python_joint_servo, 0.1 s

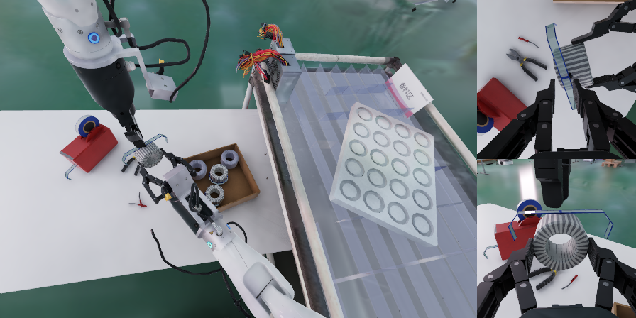R joints 22 -84 -37 68 177 23 91, 426 125 196, 78 61 -13, 61 -79 -1, 62. L joints -125 75 102 -50 80 85 -57, 450 148 247, 0 -2 -100, -94 -35 1, 21. Camera 147 -4 717, 46 -18 -87, -9 -98 15
right.servo_j([0.386, -1.469, -0.637, 1.195, 3.090, 0.402, 1.590])
right.gripper.move(0.062)
left.servo_j([-2.184, 1.307, 1.779, -0.867, 1.389, 1.483, -0.999])
left.gripper.move(0.021)

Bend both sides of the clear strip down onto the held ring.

right.gripper.move(0.045)
left.servo_j([-2.198, 1.342, 1.815, -0.851, 1.372, 1.473, -0.847])
left.gripper.move(0.062)
